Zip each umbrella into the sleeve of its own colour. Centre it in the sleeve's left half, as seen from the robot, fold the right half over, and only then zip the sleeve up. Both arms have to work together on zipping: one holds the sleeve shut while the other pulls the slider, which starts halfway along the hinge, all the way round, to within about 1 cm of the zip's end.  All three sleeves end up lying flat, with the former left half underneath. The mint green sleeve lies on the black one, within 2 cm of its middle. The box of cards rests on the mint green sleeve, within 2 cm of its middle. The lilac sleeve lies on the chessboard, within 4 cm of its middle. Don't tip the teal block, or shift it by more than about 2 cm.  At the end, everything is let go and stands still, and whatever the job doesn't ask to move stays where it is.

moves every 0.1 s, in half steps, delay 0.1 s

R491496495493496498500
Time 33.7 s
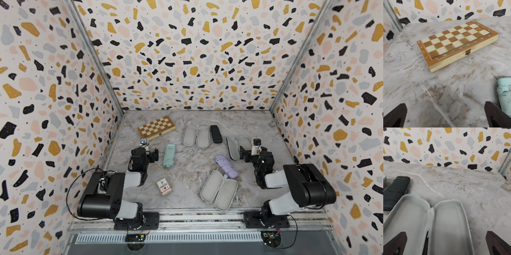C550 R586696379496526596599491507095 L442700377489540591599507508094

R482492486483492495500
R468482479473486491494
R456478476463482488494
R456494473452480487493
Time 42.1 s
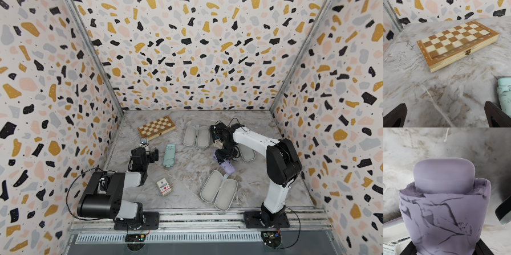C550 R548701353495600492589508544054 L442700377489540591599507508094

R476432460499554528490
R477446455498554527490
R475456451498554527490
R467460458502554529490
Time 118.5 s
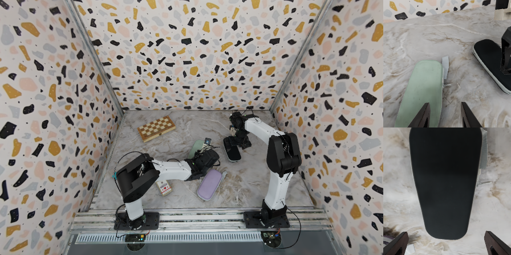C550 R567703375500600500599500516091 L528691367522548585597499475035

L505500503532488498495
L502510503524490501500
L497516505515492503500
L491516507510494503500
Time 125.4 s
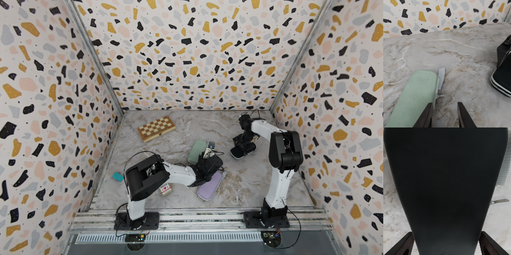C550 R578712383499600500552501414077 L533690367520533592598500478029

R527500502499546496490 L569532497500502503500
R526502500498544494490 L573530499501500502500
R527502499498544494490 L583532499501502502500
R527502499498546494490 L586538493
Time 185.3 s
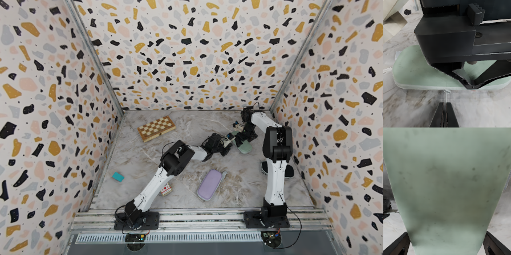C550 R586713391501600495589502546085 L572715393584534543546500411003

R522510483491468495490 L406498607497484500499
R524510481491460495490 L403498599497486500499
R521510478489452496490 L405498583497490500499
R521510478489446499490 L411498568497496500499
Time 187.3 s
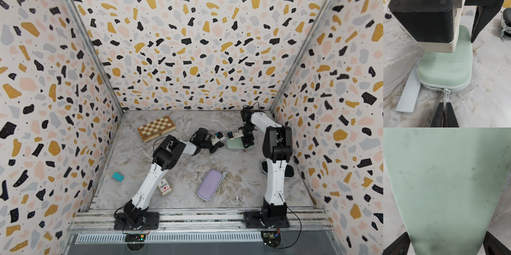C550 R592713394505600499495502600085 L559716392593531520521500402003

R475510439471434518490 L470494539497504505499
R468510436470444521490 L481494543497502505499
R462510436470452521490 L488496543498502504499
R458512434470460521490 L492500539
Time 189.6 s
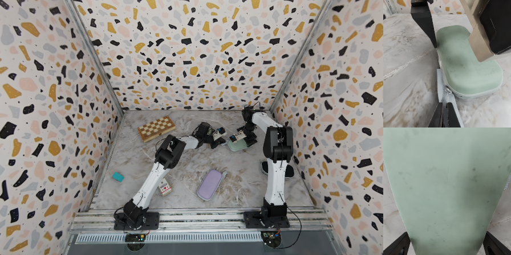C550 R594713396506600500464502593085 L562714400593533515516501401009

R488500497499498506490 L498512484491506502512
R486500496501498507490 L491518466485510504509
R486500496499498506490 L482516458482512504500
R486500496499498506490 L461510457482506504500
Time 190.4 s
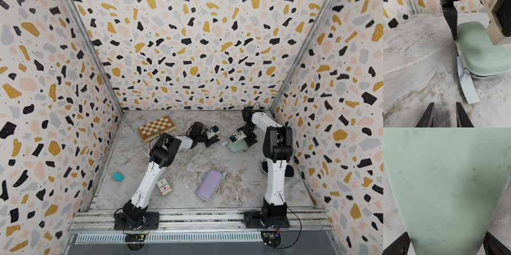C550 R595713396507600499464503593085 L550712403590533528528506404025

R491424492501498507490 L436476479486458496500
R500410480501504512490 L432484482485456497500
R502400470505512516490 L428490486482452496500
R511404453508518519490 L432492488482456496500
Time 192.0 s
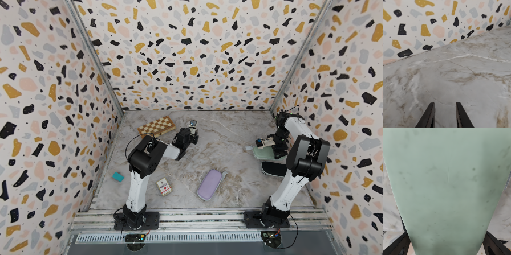C550 R625696364506599488504511599085 L513695410538526589591503460025

R510456461525508519490 L449528471480470500500
R507460467525506516490 L452532471480472500500
R512466470527504515490 L448532472478468502500
R516472472528502513490 L442534472477464500500
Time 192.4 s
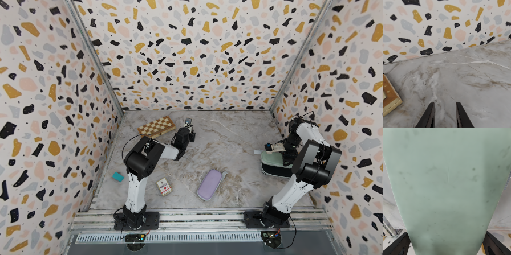C550 R632695353503599487515512598085 L504691411521524595598501478025

R506470485528498513490 L452540469476472501500
R499470496527494512490 L447538468477470503500
R492468509529492511490 L441538470477466503500
R481466518529490511490 L455542469477474503500
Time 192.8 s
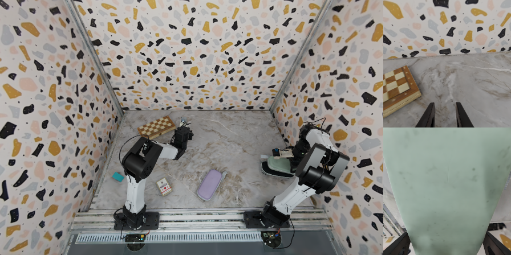C550 R639697345502599487521513597085 L497689412505524597600499495025

R476464521527490509490 L458538472477474503500
R471462528527492509490 L462534474478476502500
R468460530527492509490 L461528477481478502500
R468462528527492509490 L470522478483482501500
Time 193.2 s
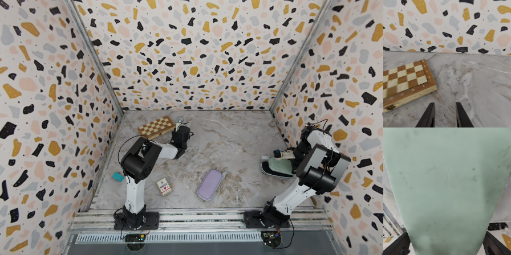C550 R640697344502599487520512597085 L488689411487527595599499514025

R468462528527492509490 L473524478483484501500
R470464526526492510490 L480524480483488501500
R474474523520494510490 L481526479481490502500
R479488519513496510490 L482528481481492502500
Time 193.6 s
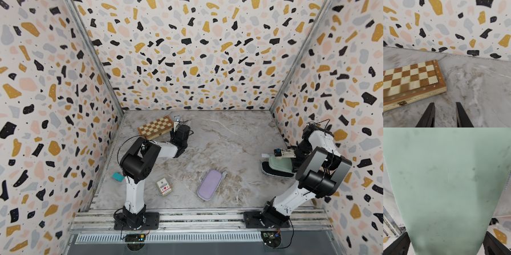C550 R639694345502600494518506598085 L484688412477527594597498524025

R484496515509498508490 L484526480481492502500
R490500510505500506490 L484526480481494502500
R495500507 L491528479481496502500
L496530478483500501500
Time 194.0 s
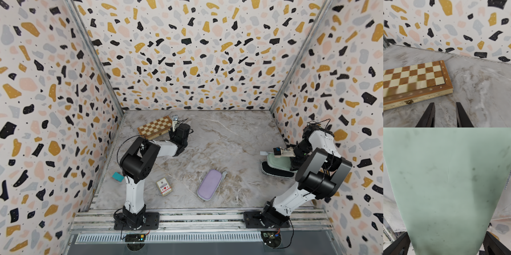C550 R637693347498600499516501599085 L480687412470527591595498532025

L501530479484504502500
L504530479484506502500
L504532479482506504500
L504532479482506504500
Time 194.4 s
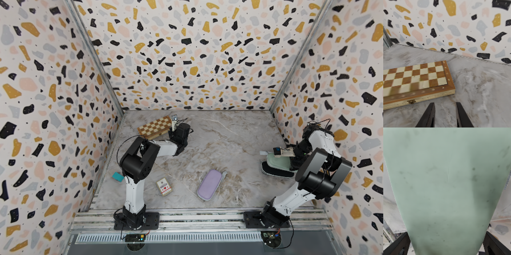C550 R636693347497600499516501599085 L479687412468527591594497534025

L505532481482506504500
L506530482484506502500
L506528485487506503500
L503524488490504503500
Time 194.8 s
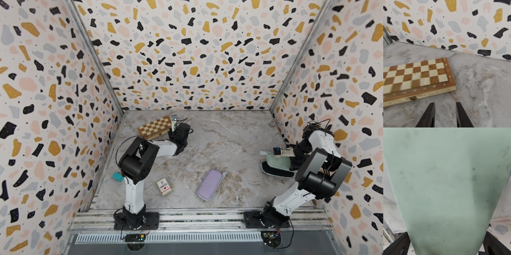C550 R636693347497600500516501599085 L479688411469531590594499533025

L501516492494504502500
L503506498
hold
L501494502
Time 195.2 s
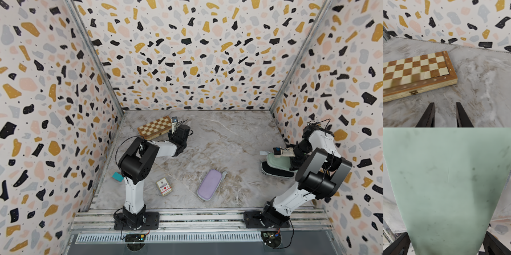C550 R636693347497600500516501599085 L479692409470534589595501532025

L501494502
L501494502
L501496502
L501496502
L501496502
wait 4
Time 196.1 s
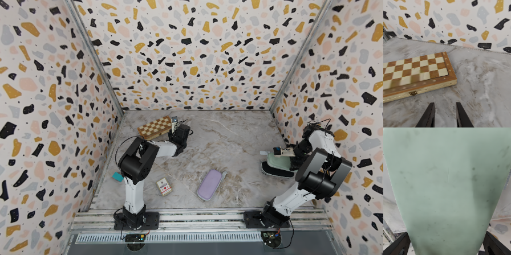C550 R636693347497600500517501599085 L479691409470534589595500531025

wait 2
R500510500
R500518500
R500530500
R498542497
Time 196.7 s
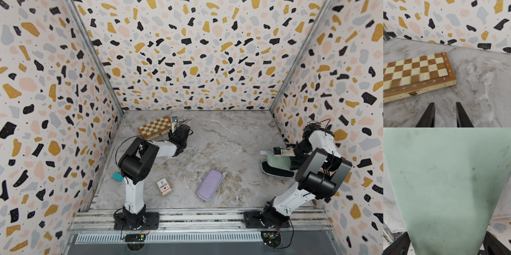C550 R637693348498600501517499599085 L479691409470534589595500531025

R494546492
R494538492
R495534494
R498532494
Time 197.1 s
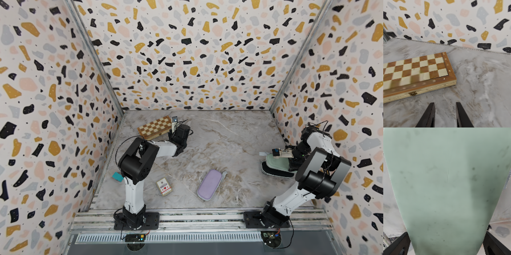C550 R637697348499600501517499599085 L480691409470534589595500531025

R495536491
R494532489
R494532489
R495532491
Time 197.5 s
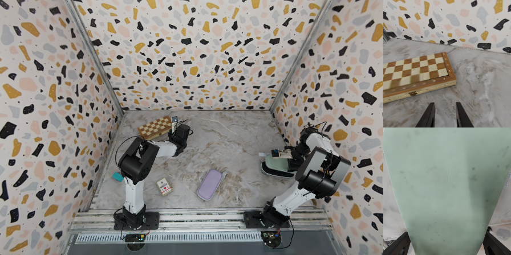C550 R637699348499600502517499599085 L480691409470534589595500531025

R495532491
R494528489
R494522489
R493518488
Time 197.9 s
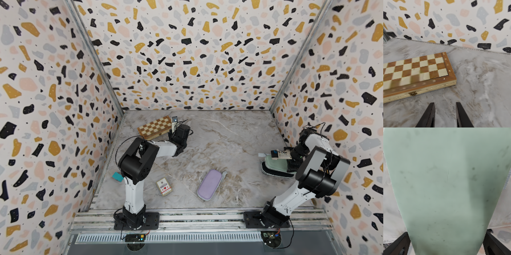C550 R637701349499600502517499599085 L480691409470534589595500531025

R493518488494500502490
R492518486494500502490
R493514488
R495510494
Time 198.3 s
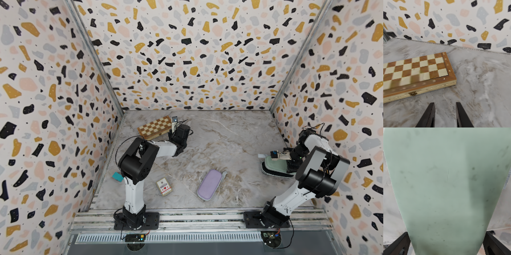C550 R637702348499600501517499599085 L480691409470534589595500531025

R495508494
R495508494
R495508494
R495506494
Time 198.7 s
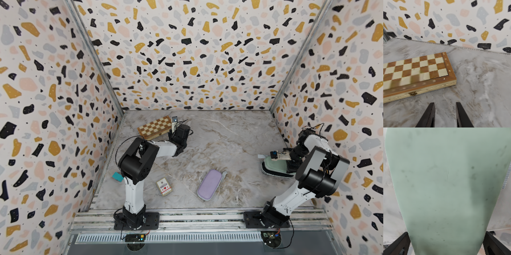C550 R637702348499600501516500599085 L480691409470534589595500531025

R495506494
R496506495
R496506495
R496504495
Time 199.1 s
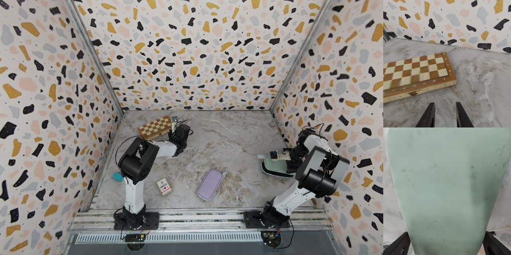C550 R637703348500600500516500599085 L479691409470534589595501531025

R496504495
R496504495
R496500495498500504514
R495496497498500504510
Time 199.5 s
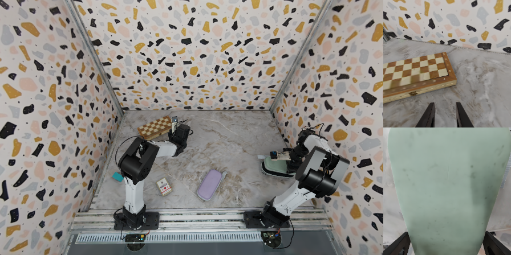C550 R637703348499600500516500599085 L479691409470534589595501531025

R495494497498500504509
R498488501
R501472502
R501460502
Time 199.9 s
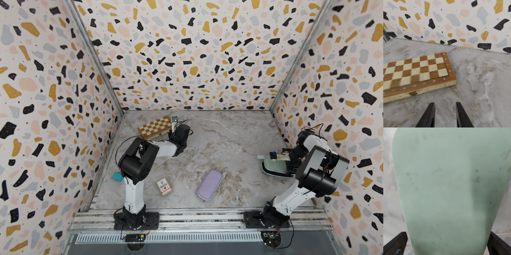C550 R636704347498600499517501599093 L479691409470534589595501531025

R498434501
R499412506
R477414503505512496500
R456424496506526495500
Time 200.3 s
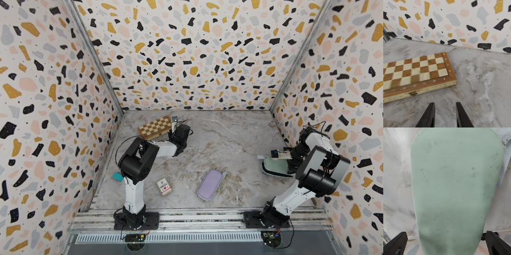C550 R636698346496600496517504598093 L479691409470534589595501531025

R429444487506538495500
R418460483506546495500
R439472487508540497500
R443476492509544495500
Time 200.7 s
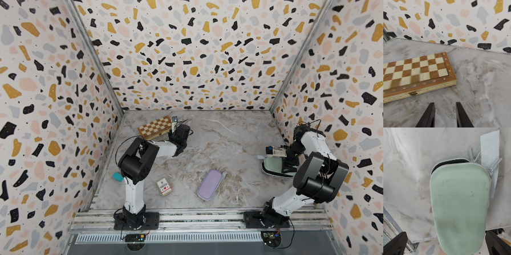C550 R624693344496600496531505595093 L479691409470534589595501531025

R438478495511548494500
R449478500511540494500
R442476500513542494500
R439476500513548494500
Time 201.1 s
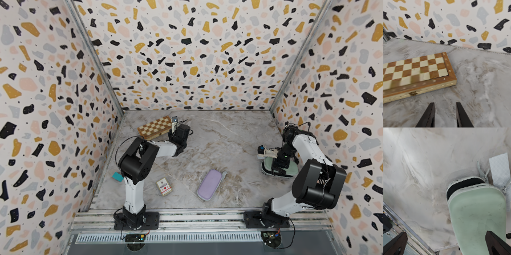C550 R613693340496600495548507588093 L479691409470534589595501531025

R452478500512540496500
R443476502513542494500
R436480499513548497500
R446480499513540497500
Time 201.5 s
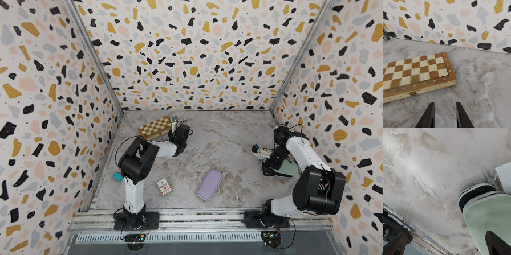C550 R603693338497600495563506577093 L479691409470534589595501531025

R442480500513544497500
R437480501513552497500
R446482502513542497500
R440482501514546499500
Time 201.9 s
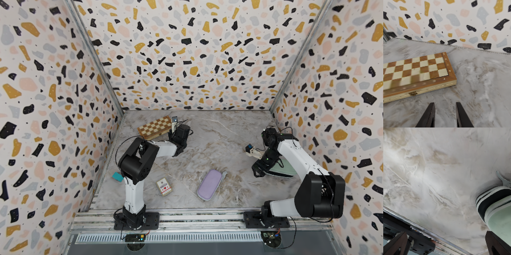C550 R591693336498600495576505565093 L479691409470534589595501531025

R436482499514552499500
R444482503514542499500
R438484503516546500500
R433486502516552500500
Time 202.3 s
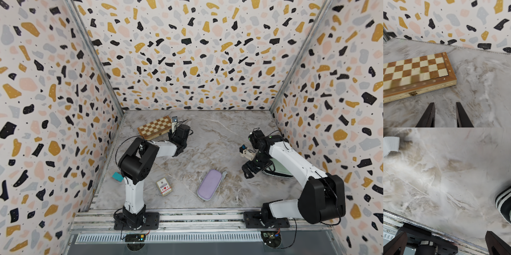C550 R581694333500600495586503550094 L479691409470534589595501531025

R442484504516544500500
R435486508517546502500
R429488510517552502500
R439488513518544504500
